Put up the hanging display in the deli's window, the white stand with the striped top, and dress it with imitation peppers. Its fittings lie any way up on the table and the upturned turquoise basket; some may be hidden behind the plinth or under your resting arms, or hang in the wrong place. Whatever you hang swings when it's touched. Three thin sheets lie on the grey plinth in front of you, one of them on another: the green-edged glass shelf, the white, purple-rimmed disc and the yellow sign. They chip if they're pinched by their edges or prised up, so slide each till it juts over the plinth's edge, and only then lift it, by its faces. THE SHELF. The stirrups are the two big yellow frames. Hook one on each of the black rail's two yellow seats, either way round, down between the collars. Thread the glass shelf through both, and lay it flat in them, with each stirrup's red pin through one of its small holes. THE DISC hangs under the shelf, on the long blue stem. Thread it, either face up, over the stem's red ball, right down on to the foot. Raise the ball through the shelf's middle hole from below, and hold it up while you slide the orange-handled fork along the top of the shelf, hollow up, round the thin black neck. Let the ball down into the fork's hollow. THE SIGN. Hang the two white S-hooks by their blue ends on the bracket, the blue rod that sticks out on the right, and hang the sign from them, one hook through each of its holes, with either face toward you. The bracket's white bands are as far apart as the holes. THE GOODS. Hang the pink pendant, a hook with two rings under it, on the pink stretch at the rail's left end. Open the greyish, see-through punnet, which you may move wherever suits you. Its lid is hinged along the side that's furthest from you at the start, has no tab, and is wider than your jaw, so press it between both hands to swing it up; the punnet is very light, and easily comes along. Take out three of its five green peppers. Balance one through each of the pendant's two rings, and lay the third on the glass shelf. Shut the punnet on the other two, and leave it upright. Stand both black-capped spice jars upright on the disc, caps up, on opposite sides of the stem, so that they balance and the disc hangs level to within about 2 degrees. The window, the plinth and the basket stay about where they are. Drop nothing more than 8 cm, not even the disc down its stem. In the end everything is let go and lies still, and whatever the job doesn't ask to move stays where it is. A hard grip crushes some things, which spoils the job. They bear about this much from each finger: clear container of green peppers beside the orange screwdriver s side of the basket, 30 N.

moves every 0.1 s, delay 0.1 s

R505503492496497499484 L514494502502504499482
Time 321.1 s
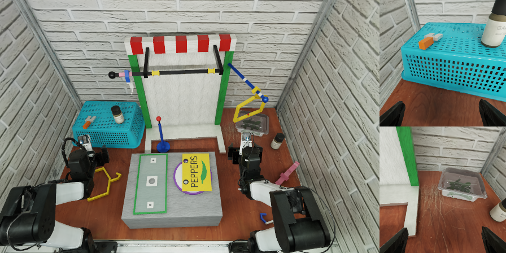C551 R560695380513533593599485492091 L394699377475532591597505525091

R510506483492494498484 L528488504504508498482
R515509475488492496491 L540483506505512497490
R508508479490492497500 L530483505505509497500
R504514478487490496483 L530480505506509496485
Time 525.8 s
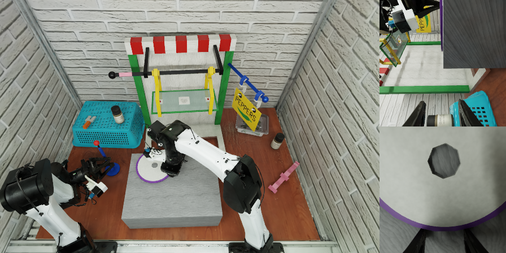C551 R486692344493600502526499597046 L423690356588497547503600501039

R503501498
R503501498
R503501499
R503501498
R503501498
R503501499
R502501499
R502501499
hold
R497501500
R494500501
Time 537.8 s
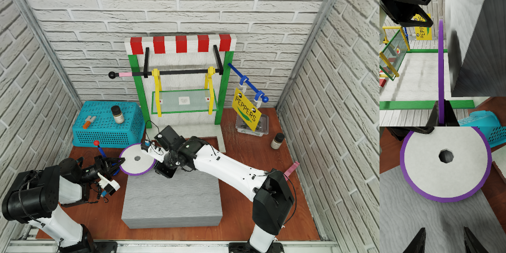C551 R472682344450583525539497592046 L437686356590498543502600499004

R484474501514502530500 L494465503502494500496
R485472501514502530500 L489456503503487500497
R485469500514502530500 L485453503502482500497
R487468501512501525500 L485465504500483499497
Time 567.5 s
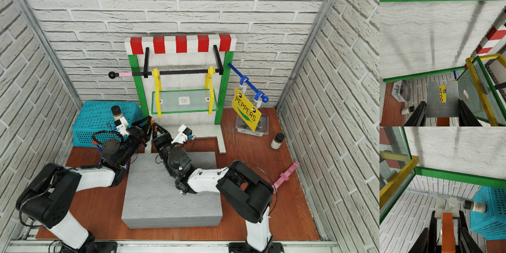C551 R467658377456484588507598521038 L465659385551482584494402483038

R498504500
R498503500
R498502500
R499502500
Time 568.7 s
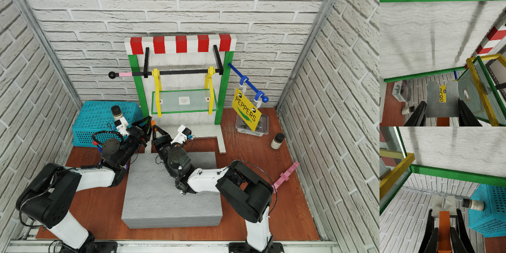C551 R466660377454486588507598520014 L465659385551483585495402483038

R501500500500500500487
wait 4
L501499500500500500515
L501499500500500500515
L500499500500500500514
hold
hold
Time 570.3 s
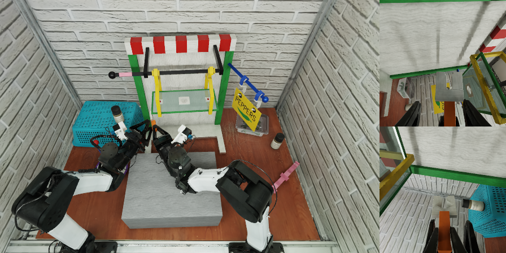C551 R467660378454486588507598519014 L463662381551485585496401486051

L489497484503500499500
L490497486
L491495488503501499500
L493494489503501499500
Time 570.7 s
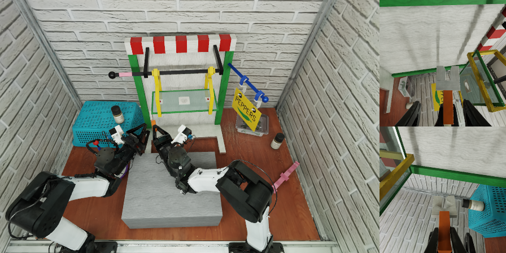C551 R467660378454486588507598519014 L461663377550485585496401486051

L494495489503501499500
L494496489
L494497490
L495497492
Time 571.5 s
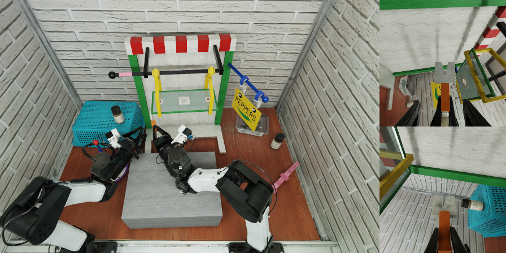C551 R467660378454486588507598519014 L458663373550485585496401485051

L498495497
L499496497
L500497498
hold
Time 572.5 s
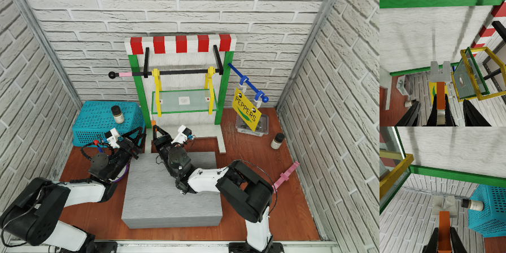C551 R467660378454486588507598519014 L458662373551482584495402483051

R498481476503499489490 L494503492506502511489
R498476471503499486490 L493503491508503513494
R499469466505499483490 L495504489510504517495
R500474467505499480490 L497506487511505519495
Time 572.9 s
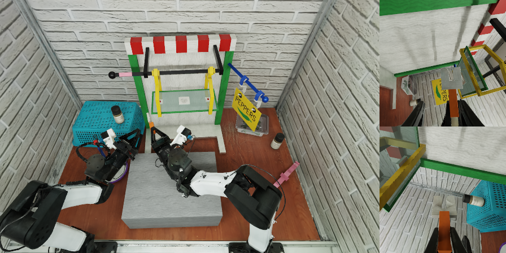C551 R466654371450487586514596523014 L455663371553483583501402479040

R502488474503500480490 L499505487510505517500
R503491474503500477490 L498508485512505519500
R504492472503500474490 L497512484513505521500
R504496478502501478490 L498511487510504518500
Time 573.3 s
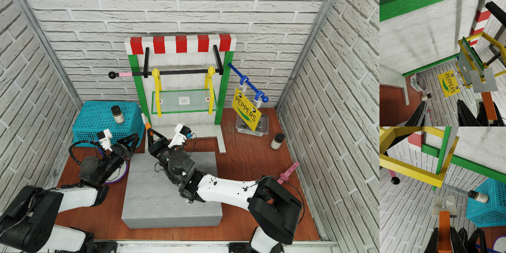C551 R465645361446490584527592529014 L452665367558484580516406469037

R509491478503500477490 L497511486512505519500
R512490480504501475490 L496513485514506521500
R518487480505500472490 L492522483514506524500
R523479480507499472490 L491525481515507525500
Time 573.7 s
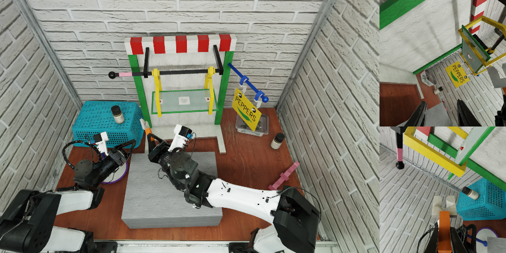C551 R468642353443498582545583533014 L449669363563487576531414459037

R529477488508499472490 L491525480516507526500
R531480492508499471490 L490527481517508526500
R533486500508499470490 L487530482517508527500
R535490505507499469490 L484533483517508527500
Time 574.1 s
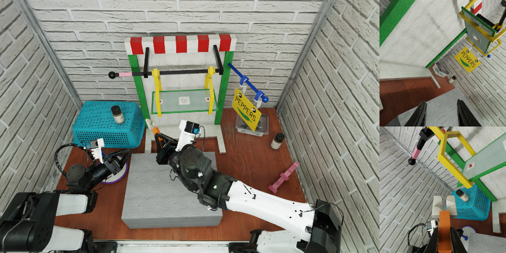C551 R476633348442504581562567541014 L443677358569493572547429448037

R534493510506499470490 L481537485515507526500
R532493511506498472490 L479538486514507524500
R524495509505497477490 L484532489511507520500
R524496509505497478490 L483531490510505517500
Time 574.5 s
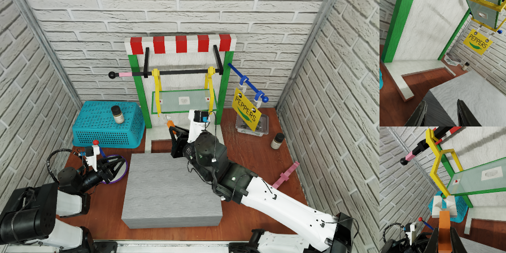C551 R488630352445513583577546544014 L434686355571500570561450439037

R525495509505497479490 L481533490509504516500
R525492509505498481490 L480534491507502514500
R527490510505498482490 L478534491508501513500
R527490511506497481490 L478534491508500513500
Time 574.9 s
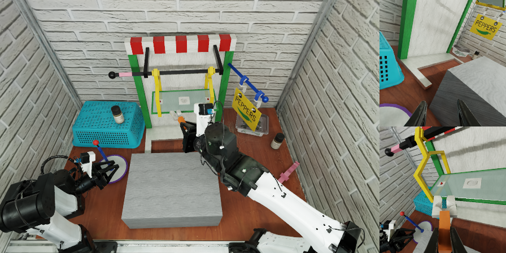C551 R496630357448521583584528546014 L426695354570504571568465435037

R525492511505498483490 L480532491507500512500
R523497515505498482490 L478529495508499513500
R519501517505497482490 L478528499508499512500
R517503520505498483490 L477529502507499511500
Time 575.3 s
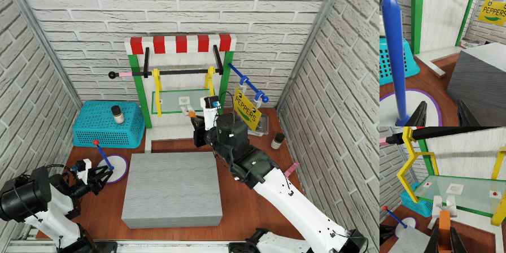C551 R505629362452525584588511547014 L417703352566507575574479436037

R509504515503498487490 L485521502505500508500
R502501507502497492490 L490515505505501507500
R499496502501498496490 L493513507503501505500
R500492502 L492514510502501504500
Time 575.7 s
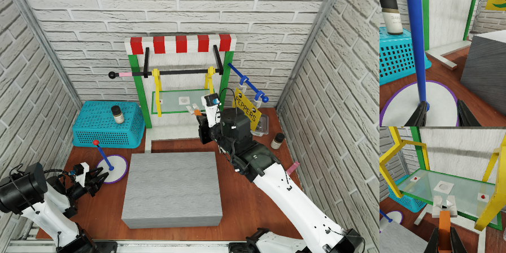C551 R508633366454530584587499549014 L411708354563509577577491437037

R500492502 L491511510502500504500
R500493503 L492510508501500504500
R501495503 L493510507500499503500
R501498502 L493512507499499502500
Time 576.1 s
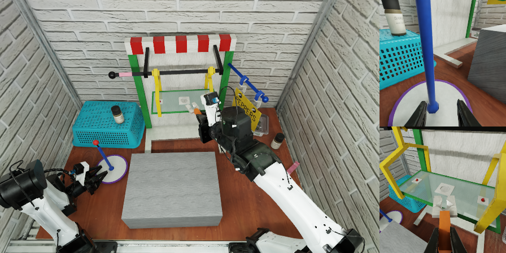C551 R508631366453529584587497549014 L409710356563508577578498437037

L493513507499498501500
L492513507
L494510506
L495507505
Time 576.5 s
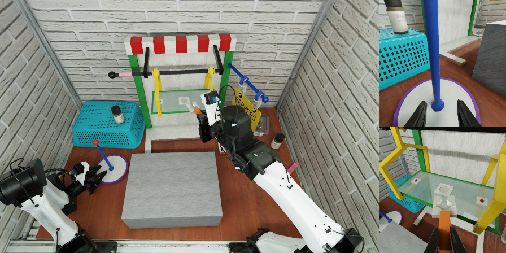C551 R508631366454530584587497549014 L407712358562509578578500438037

L497506503
L498507502
L498507502
L498507502
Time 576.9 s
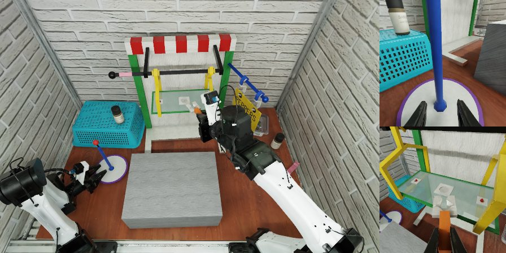C551 R508631366454530584587497549014 L407712358562509578578500438037

L498507502
L499505501
L500504500
L501502499
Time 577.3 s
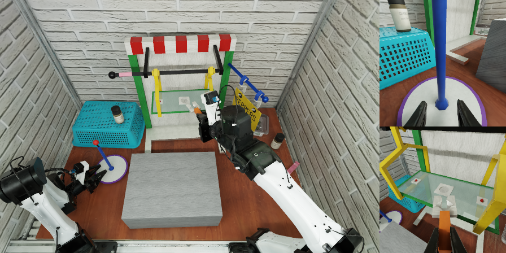C551 R508631366454530584587497549014 L406713359561509578579500438037

hold
hold
hold
L503501502
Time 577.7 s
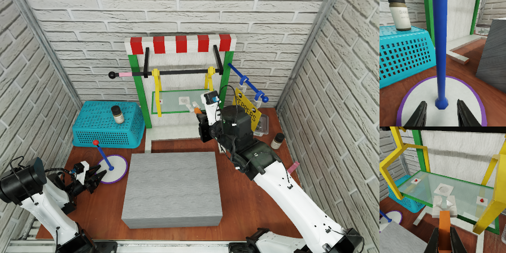C551 R508631366454530584587497549014 L406714359561510578579499439037

L504501505
L506501507
L506499509
L507497511
L506496511503500502500
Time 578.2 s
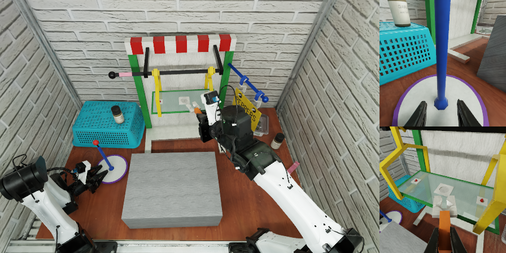C551 R508631366454530584587497549014 L407715360561511579579497439037

L506496511503500502500
L506497511503500501500
L505496509
L504496508
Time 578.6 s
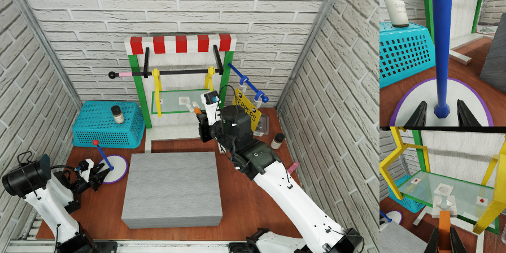C551 R508631366454530584587497549014 L409716363561511578579498439037

L505495509
L505495508
L506496508
L506497508
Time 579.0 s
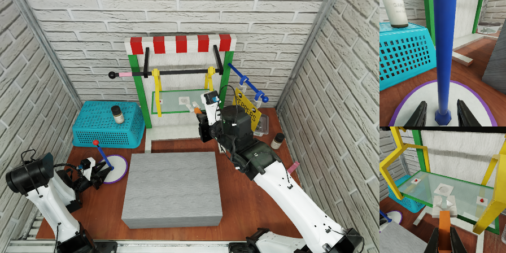C551 R508631366454530584587497549014 L410716364561511579579498439037

L505497507
L503496505
L502495504
L502495503
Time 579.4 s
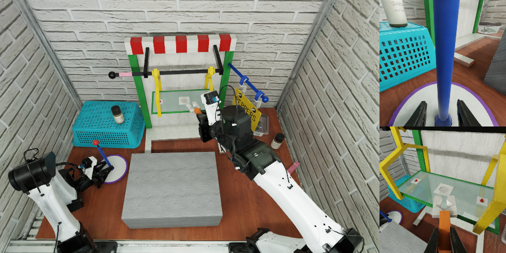C551 R508631366454530584587497549014 L411716366561511579579498439037

L502495503
L502495502
L502496502
L501497501
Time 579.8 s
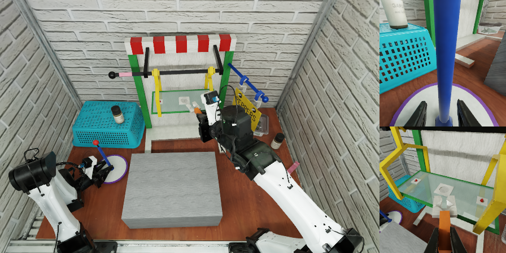C551 R508631366454530584587497549014 L411716366561510579579499439037

L501498501
hold
hold
hold
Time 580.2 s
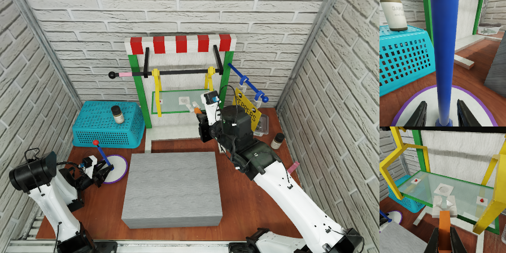C551 R508631366454530584587497549014 L411715366561509579579500439037

hold
L500500500500500500463
L500500500500500500463
L500500500500500500485
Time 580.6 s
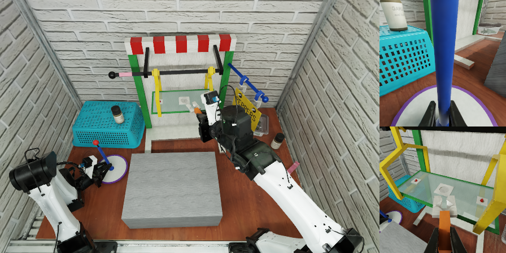C551 R508631366454530584587497549014 L411715366561509579579500439014

L500500500500500500489
L499500500500500500489
L500500500500500500489
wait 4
R499501502 L500494500
R498502504 L500489500
R496504506 L500483500
R496505508 L500479499
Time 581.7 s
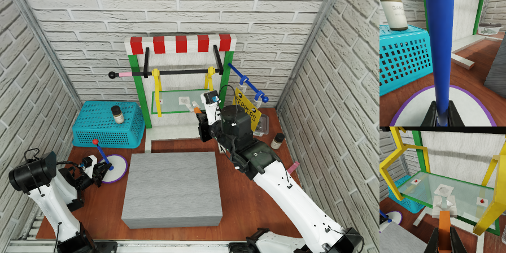C551 R508631367454529584587497549014 L411715367561510579579498439012

R496505508 L502472500
R497504508 L504469502503503500490
R498503507 L508462507503506499490
R498503507 L512458511503509499490
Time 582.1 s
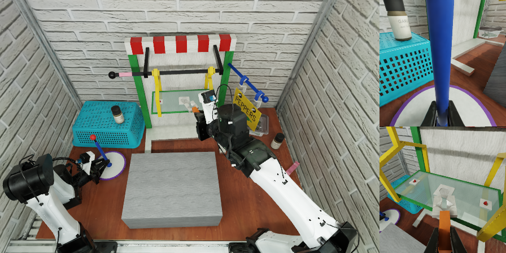C551 R507632369454530584587497549014 L411708368560510579580499439012

R499502506 L511461512503509499490
R499502504 L513459513503511498490
R500501502 L515461513502513497490
L516462513502513498490
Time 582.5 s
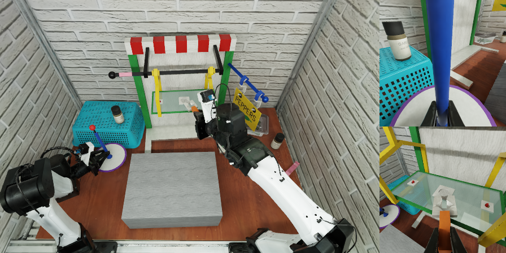C551 R506633371454529584587497549014 L414697373566508574575499434012

L519460518504514499490
L522461521504515499490
L521465520504514499490
L526471520503515499490
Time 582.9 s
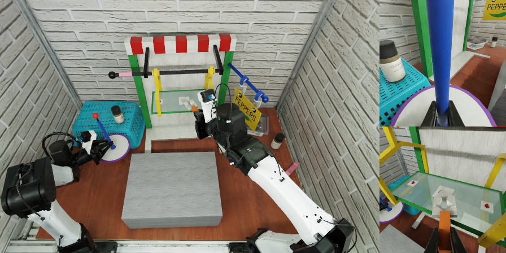C551 R506633371454529584587497549014 L419688380573506568568500426012

L530479520502516499490
L530485519501515499490
L534488516501515500490
L537489513501515500490
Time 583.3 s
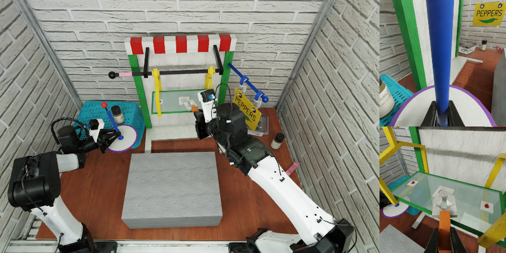C551 R506633371454529584587497549014 L427683388582505557558500418012

L535489511502514500490
L538492509503515501490
L539496507504515501490
L536496505504514501490
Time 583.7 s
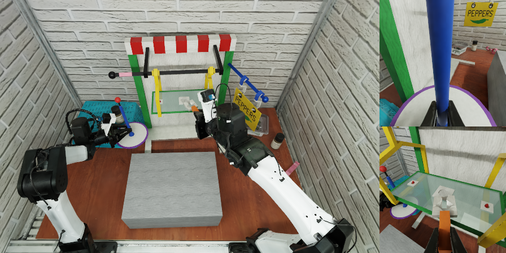C551 R506633371454529584587497549014 L441684392589507545546497411012

L538499503505515501490
L539501502505515501490
L535500502506514500490
L536505500505514500490
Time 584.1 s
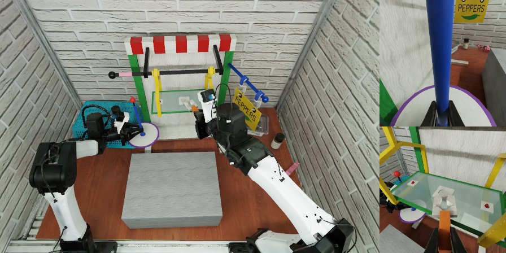C551 R506633371454529584587497549014 L452687394593509536536497407012

L536509500505514500490
L532507500505513500490
L534507499505513500490
L536506498505513500490
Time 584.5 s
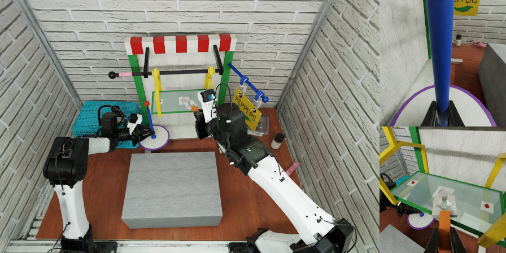C551 R506633371454529584587497549014 L463694395596510526526497404012

L533502498505511500490
L537497497504511500490
L540493497504511500490
L537489500504509500490
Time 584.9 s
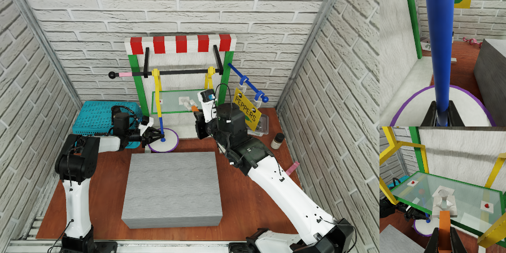C551 R506633371454529584587497549014 L476698394598512515515496401012

L538487499504508499490
L535487497503507499490
L532486497502506499490
L523487499502505499490
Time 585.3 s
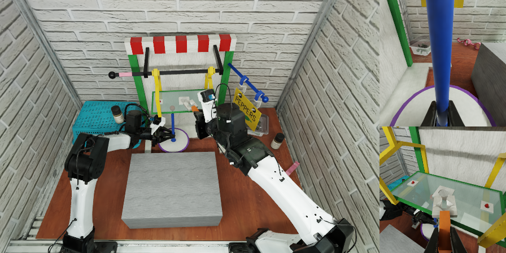C551 R506633371454529584587497549014 L487697392599513508509498400012

L518486498502504498490
L515486499502503498490
L514486498502502498490
L515485498503502497490
